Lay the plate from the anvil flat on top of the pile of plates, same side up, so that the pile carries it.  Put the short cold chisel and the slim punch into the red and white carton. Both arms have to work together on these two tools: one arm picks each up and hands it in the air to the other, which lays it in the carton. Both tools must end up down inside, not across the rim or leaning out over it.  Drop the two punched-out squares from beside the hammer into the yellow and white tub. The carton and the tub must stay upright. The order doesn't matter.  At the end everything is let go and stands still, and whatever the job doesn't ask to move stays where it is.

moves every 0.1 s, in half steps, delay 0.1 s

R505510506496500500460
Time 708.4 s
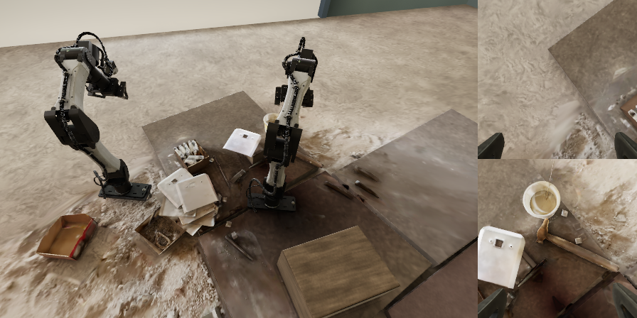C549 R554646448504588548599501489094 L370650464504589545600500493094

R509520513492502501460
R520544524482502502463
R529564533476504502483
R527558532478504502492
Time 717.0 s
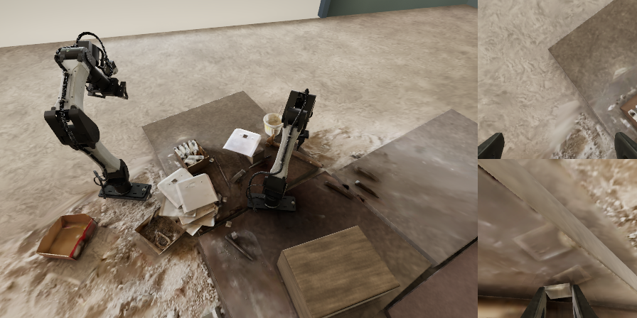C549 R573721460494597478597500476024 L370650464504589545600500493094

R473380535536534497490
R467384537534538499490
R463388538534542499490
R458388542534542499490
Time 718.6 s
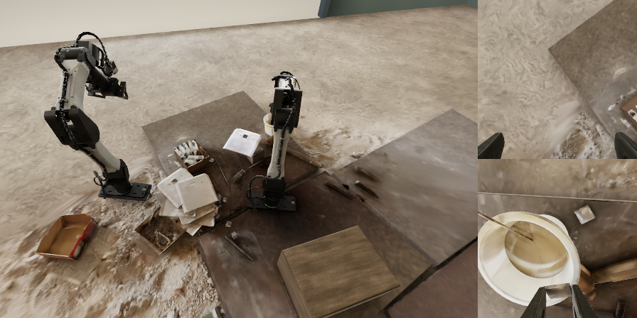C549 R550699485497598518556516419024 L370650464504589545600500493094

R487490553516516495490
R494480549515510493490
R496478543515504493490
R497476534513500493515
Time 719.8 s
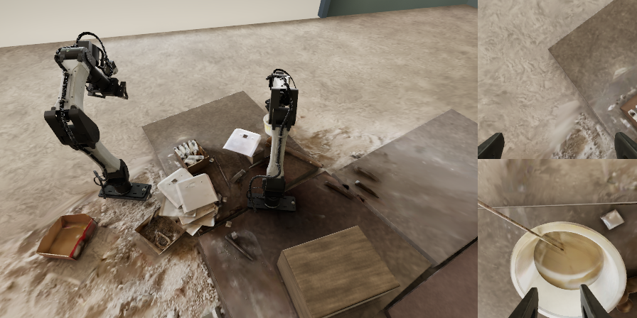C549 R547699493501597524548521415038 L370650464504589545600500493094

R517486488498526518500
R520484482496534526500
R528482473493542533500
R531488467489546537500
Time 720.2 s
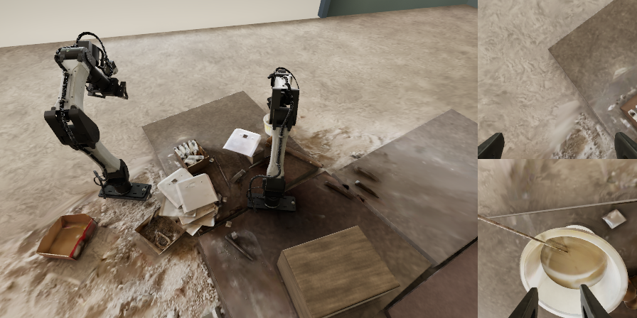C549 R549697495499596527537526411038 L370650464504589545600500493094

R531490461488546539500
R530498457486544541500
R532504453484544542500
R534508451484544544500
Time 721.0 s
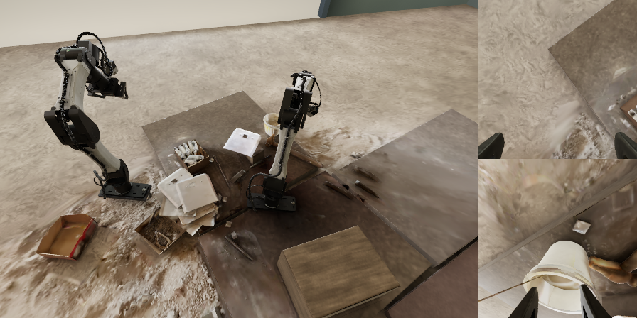C549 R566695488484595527486525404038 L370650464504589545600500493094

R497550466478540546500
R485544473479528538500
R478546474481522534500
R476544476483518530500
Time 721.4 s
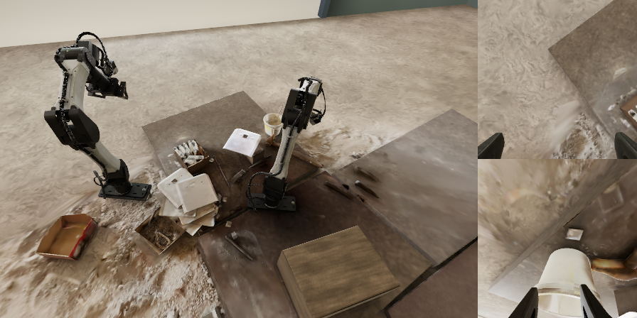C549 R569700487476593526467517407038 L370650464504589545600500493094

R478542476484518528500
R480546476484516528500
R482546476484514526500
R484542475486512523500
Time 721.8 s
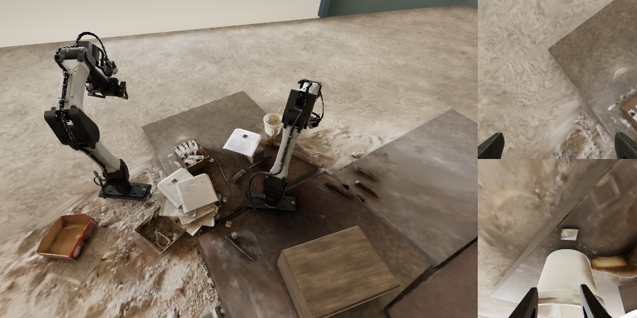C549 R567703486471593524460511409038 L370650464504589545600500493094

R486538475488512521500
R486538477488510521500
R486538477488510521500
R486536477488510519500
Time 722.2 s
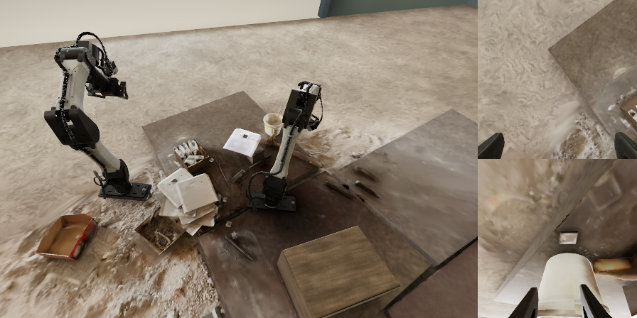C549 R567706487469592524456508411038 L370650464504589545600500493094

R486528475490508519500
R486524475490506517500
R486522475490504517500
R488522475490504517500
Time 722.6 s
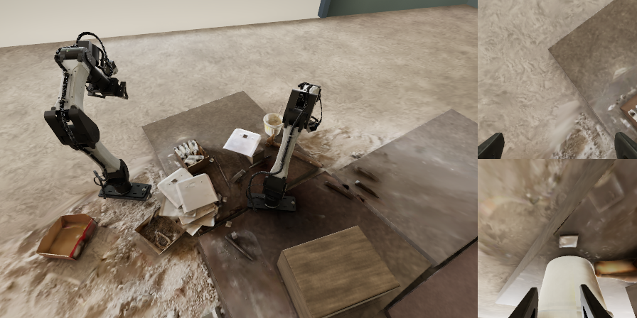C549 R567707487469592524454507411038 L370650464504589545600500493094

R488520475492504517500
R488518475491504513500
R488512481493502509500
R491504489495500507500
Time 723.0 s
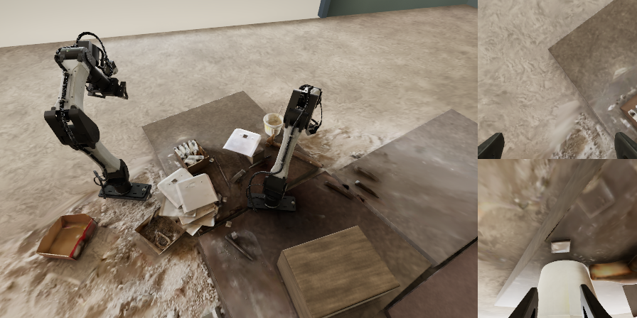C549 R566710485464591522452503412038 L370650464504589545600500493094

R493500495
R495500492
R497498494
R500494498
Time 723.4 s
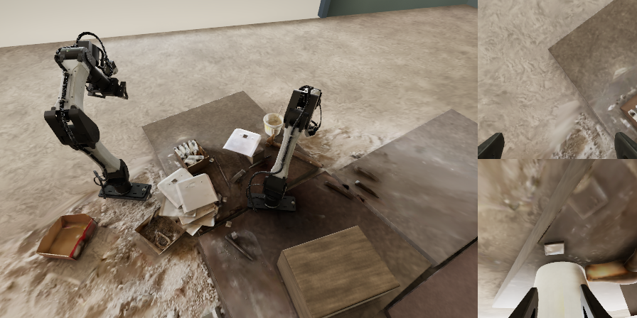C549 R565711484462590520452500412038 L370650464504589545600500493094

R502494500
R502494502
R502494504
R505494506
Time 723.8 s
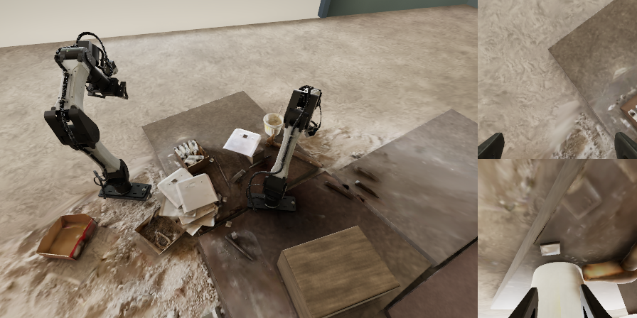C549 R565711483461590519452498412038 L370650464504589545600500493094

R505494506
R505494506
R502498504
hold
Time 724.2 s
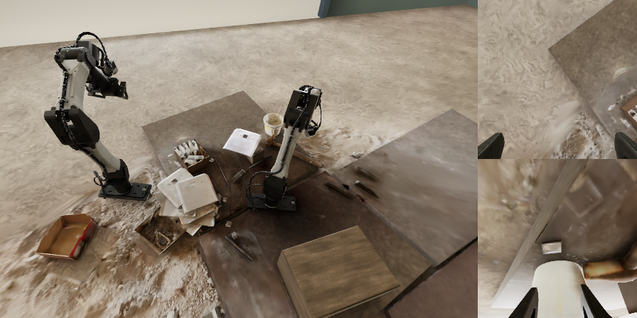C549 R565710484462590520452499412038 L370650464504589545600500493094

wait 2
R493508507
R483518510
R481536514
R485554513498500498500
R481566512
R477570508
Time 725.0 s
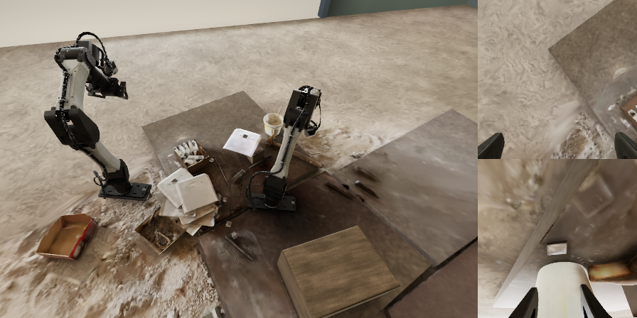C549 R565712485462590521452500412038 L370650464504589545600500493094

R480554506
R484546505
R489542507
R488542503
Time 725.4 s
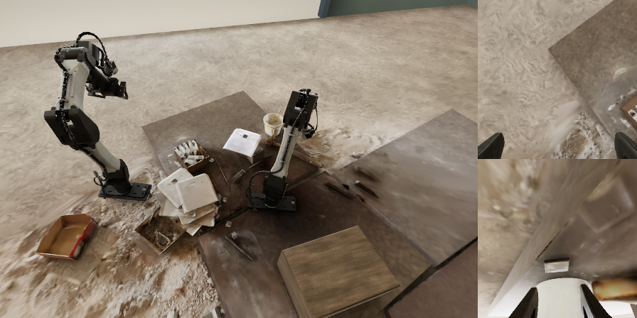C549 R563718486462590520452499412038 L370650464504589545600500493094

R488540501
R488538499
R494532497
R499530494
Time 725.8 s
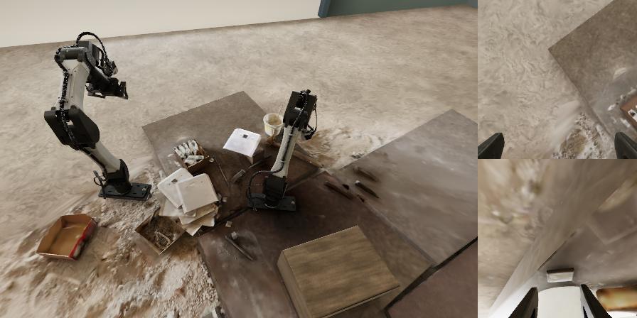C549 R563720487462590520452500412038 L370650464504589545600500493094

R505526491
R507526491
R501522492
R501520494
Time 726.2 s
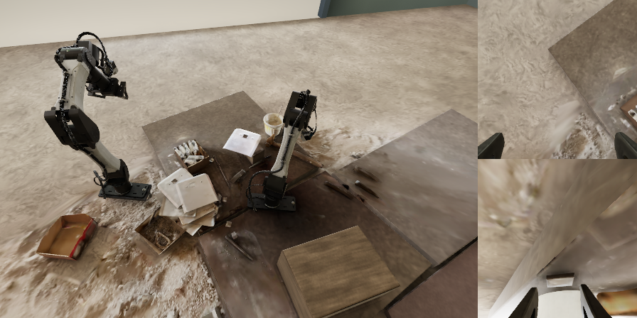C549 R563721487462590520452499412038 L370650464504589545600500493094

R501520494
R501520494
R501520494
R501518494498500498462
R501516494498500500462
R499512494498500500479
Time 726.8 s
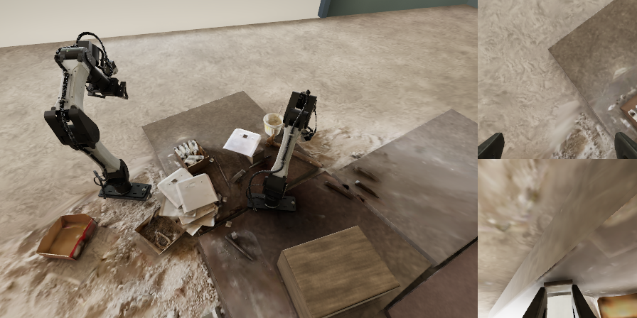C549 R563722487462590520452499412022 L370650464504589545600500493094

R499510494498500500479
R499510494498500500479
R499510494
R498510496
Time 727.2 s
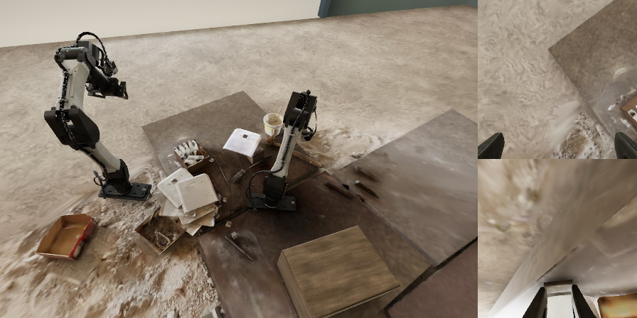C549 R563722487461590520452499412022 L370650464504589545600500493094

R498510496
R498510496
R498510496
R497510494
R498510496
R498510496
R501500494
R503490492
R509462489498498498490
R513436487498496496490
R515406487501488490490
R515376493507480485490
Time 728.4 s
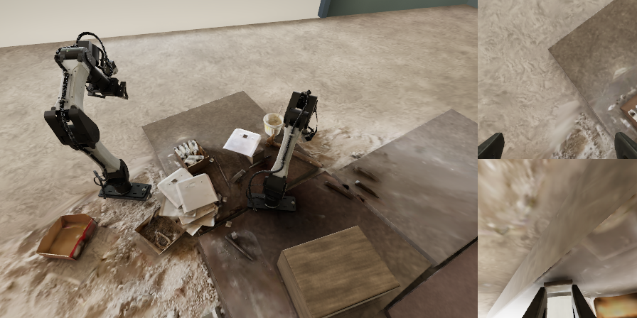C549 R564722485462591518453498412022 L370650464504589545600500493094

R510360495512470479490
R504348496514464475490
R493350495515460470490
R488358495515456468490
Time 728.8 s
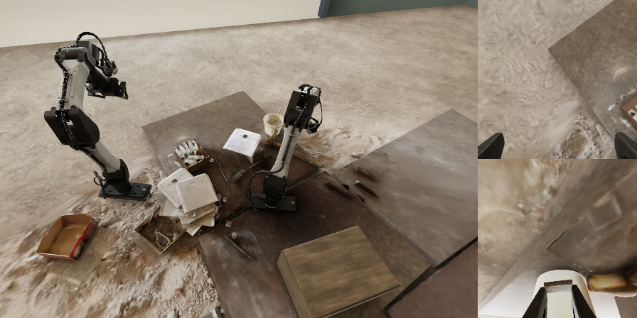C549 R568710486468593516464504407022 L370650464504589545600500493094

R469386495513454469490
R458406500513452469490
R450426505515454468490
R451434513517454466490
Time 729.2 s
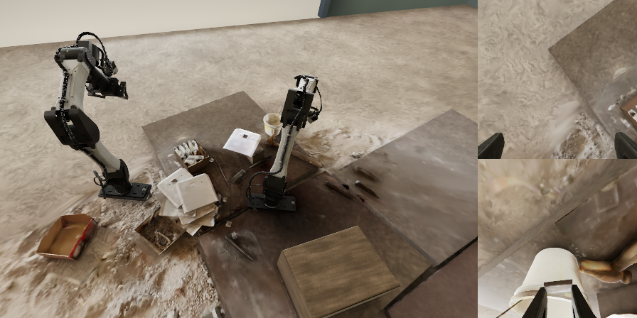C549 R565701487477596514486511402022 L370650464504589545600500493094

R453440514521456466490
R456448520523456466490
R458458524525456466490
R463464530525460468490
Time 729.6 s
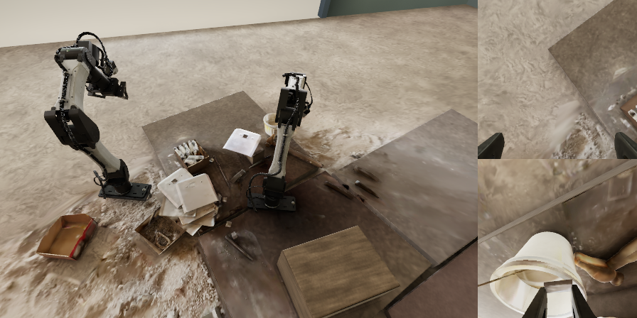C549 R556700487486598512510514401022 L370650464504589545600500493094

R473462531525468472490
R479460530524474476490
R484458528524480480490
R486456525524482482490
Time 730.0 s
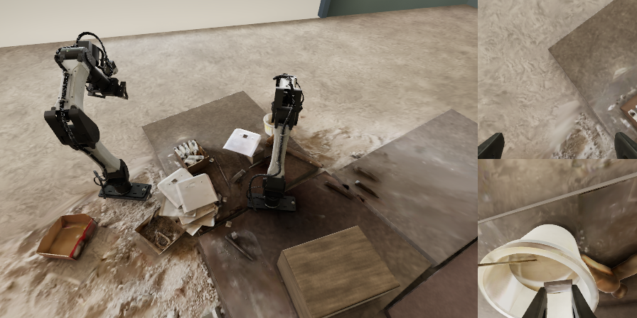C549 R551703489493599513527514405022 L370650464504589545600500493094

R484456524523484484490
R484452526523486486490
R488450525523488488490
R488450523521488490490
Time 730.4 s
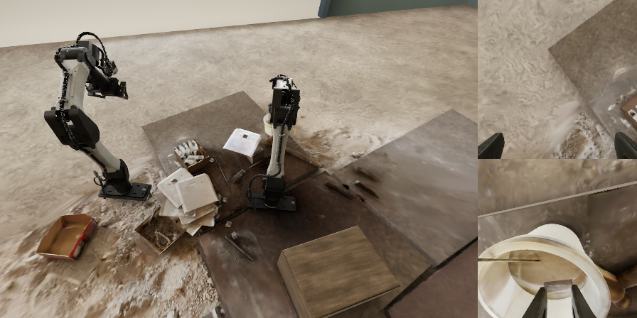C549 R549705490497599515534515407022 L370650464504589545600500493094

R486450521521488488490
R486450521521490488490
R486448519519492490490
R490444519519494492490
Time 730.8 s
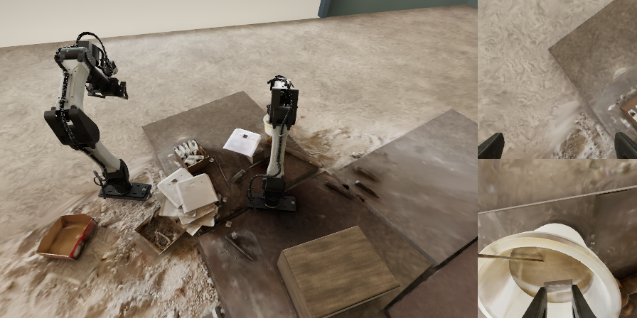C549 R548706490499599516538515409022 L370650464504589545600500493094

R496442518520496494490
R495442516520496494490
R495442516520496494490
R495442514518496494490
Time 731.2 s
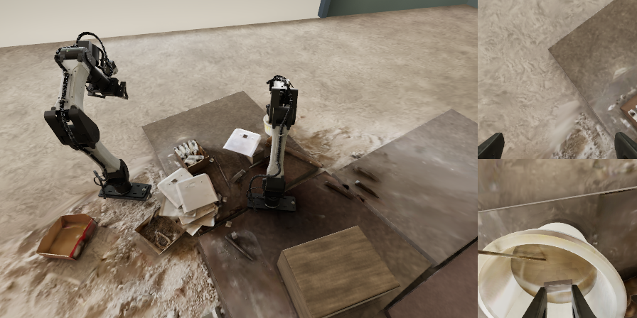C549 R547706491499599517540516409022 L370650464504589545600500493094

R495448514516498497490
R495464512512498497490
R499484508506500499490
R501496506
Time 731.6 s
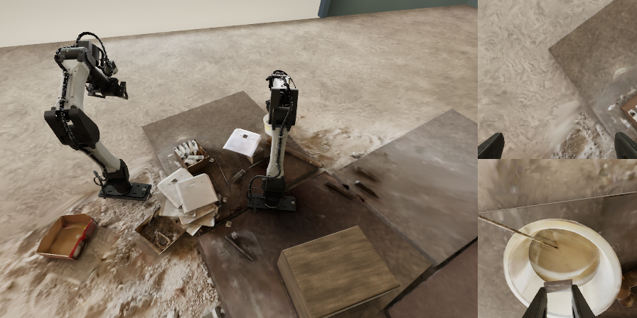C549 R547700492501597523541521411022 L370650464504589545600500493094

R500500504
R500500504
R500500504
R502500504
R500500504
R500500504
R500500504
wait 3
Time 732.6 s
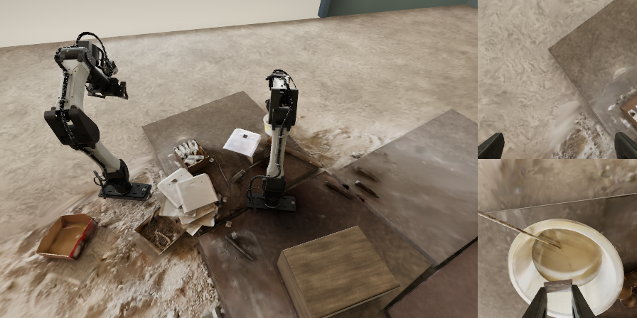C549 R547699492501597524541522411022 L370650464504589545600500493094

hold
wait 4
R500504500500500500517
R500504500500500500517
R500504500500500500514
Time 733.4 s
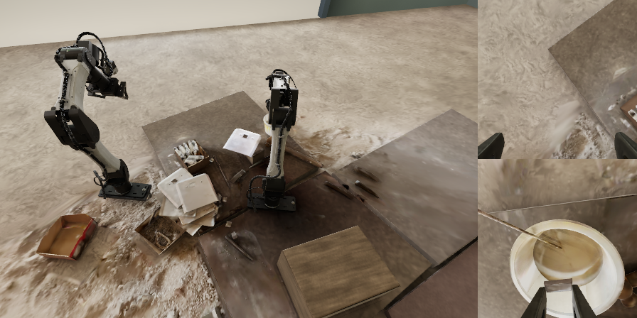C549 R547699493501597525541522412030 L370650464504589545600500493094

R500504498
R500504498
R500504496
R497500492498496498500
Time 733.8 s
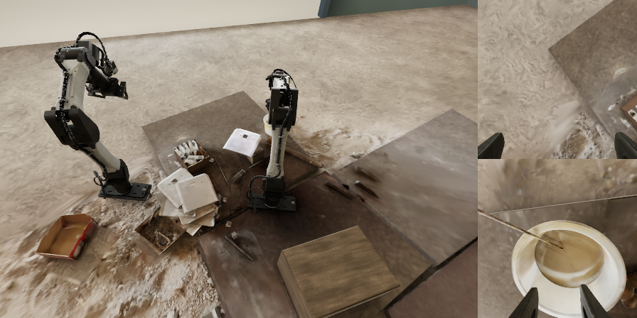C549 R547699493501597525541522412037 L370650464504589545600500493094

R495496488498492496500
R490484479497480490500
R483472469495470484500
R478458458494458478500
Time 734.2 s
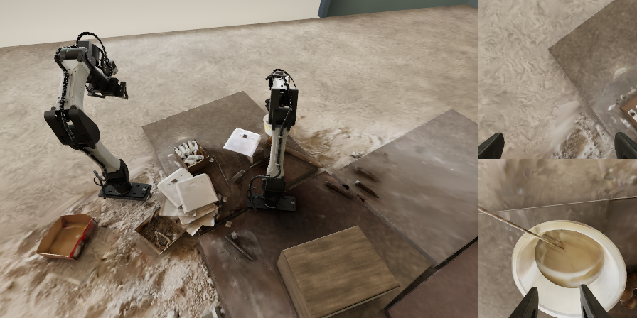C549 R546699493502597525544522413037 L370650464504589545600500493094

R475442446493452472500
R474436438493450470500
R476440432491448469500
R467458429489448469500
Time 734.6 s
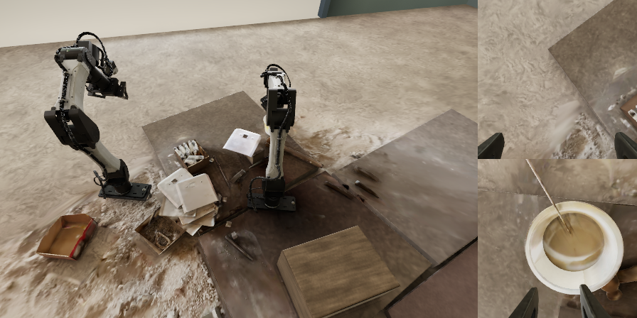C549 R542691491506596528564518425037 L370650464504589545600500493094

R461472425485448467500
R453482424485450467500
R449486426487450467500
R451488424489450467500
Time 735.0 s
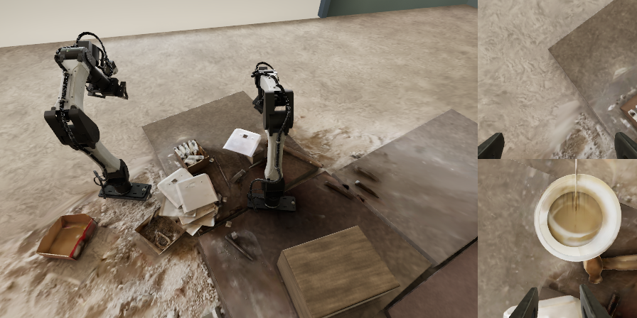C549 R533687483512595527583506444037 L370650464504589545600500493094

R455488426491452467500
R461488427493452467500
R466488431495454466500
R470488431495454466500
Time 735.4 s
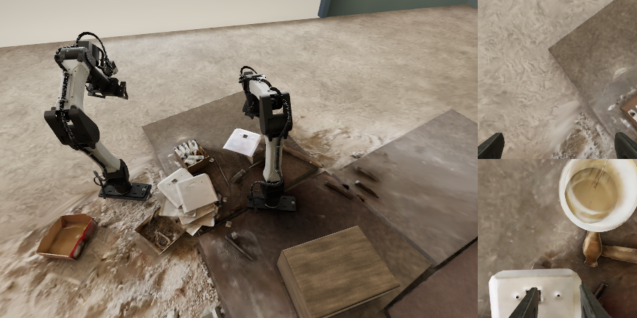C549 R522687475517594528594492467037 L370650464504589545600500493094

R472488434497454466500
R476488434499454466500
R480488436501454466500
R482488437503454466500
